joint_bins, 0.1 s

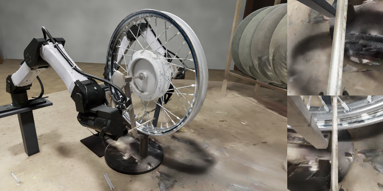R joints 8 150 115 -49 -53 -78, 478 -46 232, -5 80 -59, 100 1 -6, 7. L joints 24 123 72 -34 43 113, 399 306 239, 35 -58 -73, -93 -11 -35, 16. Camera 947 -460 593, -64 70 -33, 73 68 3

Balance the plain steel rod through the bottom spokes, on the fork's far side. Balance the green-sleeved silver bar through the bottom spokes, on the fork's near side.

129 128 129 127 129 129 0 127 128 126 132 129 127 0
